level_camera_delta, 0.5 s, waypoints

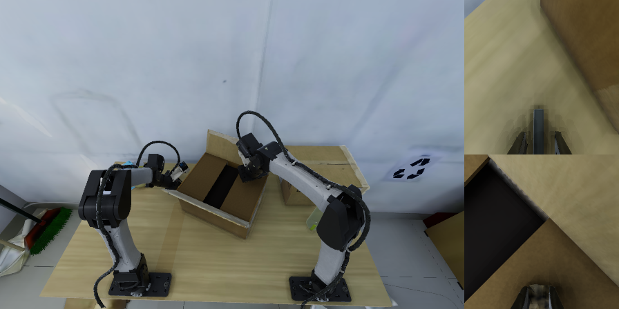R 78 636 463, -14 93 35, 93 0 36, 19. L -226 790 519, 49 80 36, 62 -2 -79, 27. Camera 810, 2 74 68, 100 -2 0

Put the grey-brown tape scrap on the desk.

R552475452498500498481 L474425449497490486473
